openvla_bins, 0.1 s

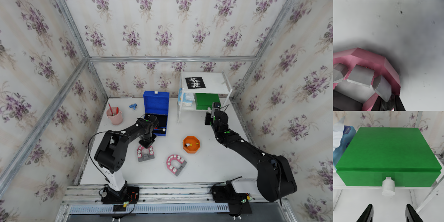R 284 15 869, 4 -49 87, 100 4 -2, 40. L -119 229 903, -2 63 78, 59 -62 52, 14. Camera 882, 1 -63 -77

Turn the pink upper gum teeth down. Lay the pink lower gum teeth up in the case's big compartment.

128 128 128 128 128 128 110 128 128 128 128 128 128 22
